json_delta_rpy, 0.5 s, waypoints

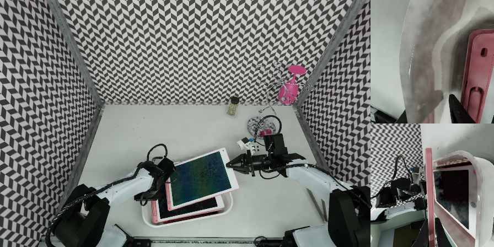R 265 -95 154, 7 93 -36, -2 -36 -93, 6. L 187 246 39, 10 34 -93, 16 -93 -32, 35. Camera -120 75 882, 63 0 -77, 1 -100 0

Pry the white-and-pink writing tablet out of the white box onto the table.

{"right": {"position": {"x": 24.0, "y": -14.3, "z": 53.4}, "rotation": {"roll": 7.1, "pitch": -1.5, "yaw": -3.8}, "grip": 0.01}, "left": {"position": {"x": -3.2, "y": 15.8, "z": 23.5}, "rotation": {"roll": -3.4, "pitch": -1.0, "yaw": 0.8}, "grip": 0.52}}
